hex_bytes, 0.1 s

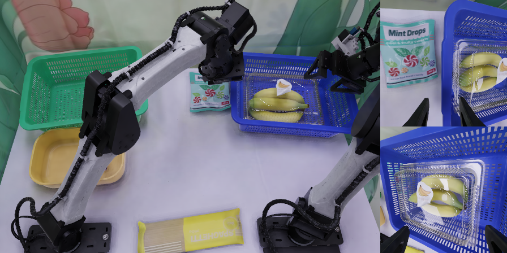R 348 612 491, -42 87 25, 89 45 -7, 93. L 104 620 508, 30 91 28, 95 -30 -6, 39. Camera 768, 0 87 50, 100 0 0

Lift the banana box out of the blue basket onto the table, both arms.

80280880680080080000A7FA7FC80380080080092F
